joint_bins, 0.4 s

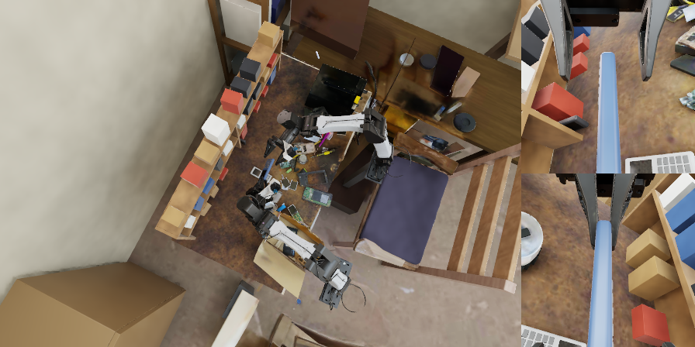R joints 13 121 92 -9 -56 -71, 486 -51 183, 23 91 -34, 82 0 57, 67. L joints -13 121 92 -10 56 69, 484 50 183, 23 -91 -35, -83 0 -56, 12. Camera 386 287 1325, 10 -22 -97, -91 -41 0

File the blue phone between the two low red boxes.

128 128 127 128 128 128 178 128 127 128 128 128 128 0
